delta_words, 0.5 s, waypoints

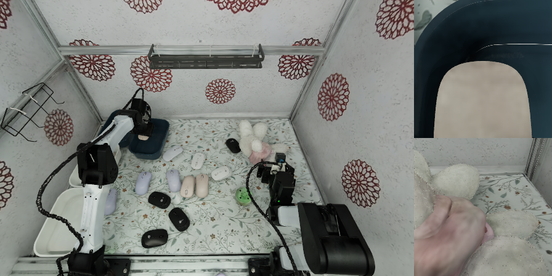R 281 673 422, 18 24 95, 98 -7 -17, 91. L -327 734 656, -10 88 46, 98 16 -10, 54. Camera 796, 0 77 64, 100 0 0

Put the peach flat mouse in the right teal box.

R right 0 L right 3 down 26 away 17 tipaway 1 tipleft 1 close 12
